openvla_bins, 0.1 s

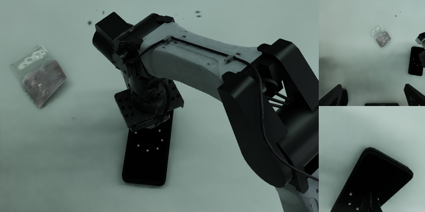R -16 30 883, 1 48 88, 92 -35 18, 2. L -276 -55 613, -4 2 100, 100 -3 4, 95. Camera 823, 0 -47 -88

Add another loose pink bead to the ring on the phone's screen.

128 128 128 128 128 128 42 128 128 128 128 128 128 255
